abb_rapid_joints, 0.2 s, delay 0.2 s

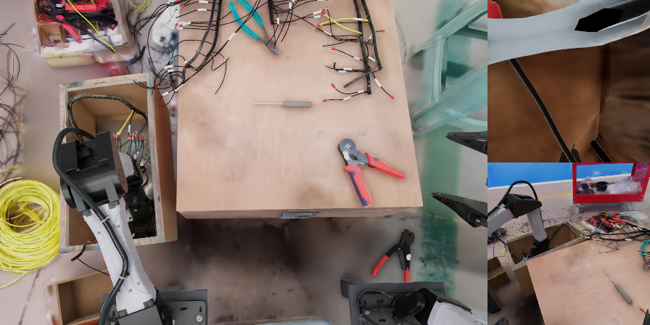R joints -22 76 79 -86 -74 -80, 255 -199 639, 40 88 -27, 91 -41 -1, 91. L joints 17 162 77 -44 -1 -76, 184 335 80, -62 -16 -77, 78 1 -63, 0. Camera 157 137 1096, 23 -7 -97, -3 -100 7
T_ROB_R: MoveAbsJ [-21.9,75.6,79.5,-85.8,-73.9,-80.3], vmax, fine, tool0;
T_ROB_R: g_MoveTo 91.5;
T_ROB_L: MoveAbsJ [17.3,162.2,76.6,-44.2,-1.4,-76.4], vmax, fine, tool0;
T_ROB_L: g_MoveTo 0.0;

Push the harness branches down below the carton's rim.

T_ROB_R: g_MoveTo 91.8;
T_ROB_L: MoveAbsJ [17.1,160.9,82.5,-51.2,-0.6,-76.2], vmax, fine, tool0;
T_ROB_L: g_MoveTo 24.2;
